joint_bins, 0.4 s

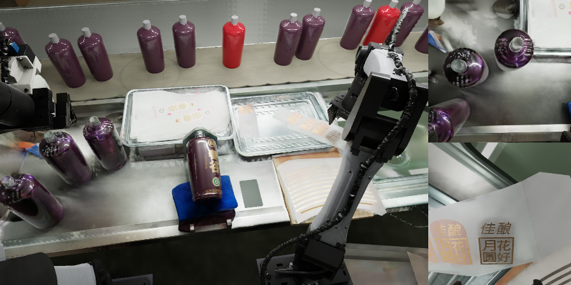R joints -31 127 111 -75 0 23, 366 -447 80, -2 2 -100, -81 -59 0, 53. L joints 13 76 98 -84 7 12, 272 272 314, 48 -2 -88, -1 -100 1, 93. Camera -113 4 711, 59 -8 -80, -13 -99 1

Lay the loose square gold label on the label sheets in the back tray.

128 128 114 143 127 128 142 128 128 128 128 128 128 255
